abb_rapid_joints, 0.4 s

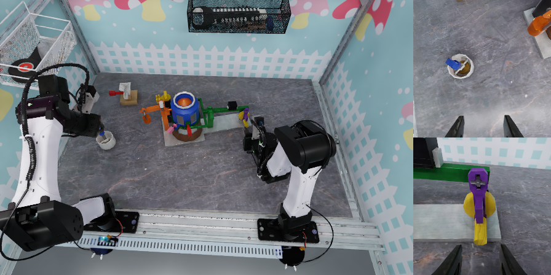R joints 18 110 19 76 4 1, 383 -190 53, 94 23 -26, 24 -97 0, 37. L joints 16 61 70 -71 10 21, 235 341 227, 48 -4 -88, -11 -99 -1, 38. Camera -198 -32 845, 56 2 -83, 5 -100 1
T_ROB_R: MoveAbsJ [18.4,109.8,19.0,76.0,4.3,1.3], vmax, fine, tool0;
T_ROB_R: g_MoveTo 37.4;
T_ROB_L: MoveAbsJ [16.2,60.9,69.7,-71.4,10.3,20.6], vmax, fine, tool0;
T_ROB_L: g_MoveTo 38.3;

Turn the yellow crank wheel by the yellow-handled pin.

T_ROB_R: MoveAbsJ [18.3,116.3,24.8,76.2,4.1,1.2], vmax, fine, tool0;
T_ROB_R: g_MoveTo 37.2;
T_ROB_L: MoveAbsJ [16.2,61.2,70.0,-71.2,11.7,20.9], vmax, fine, tool0;
T_ROB_L: g_MoveTo 39.5;
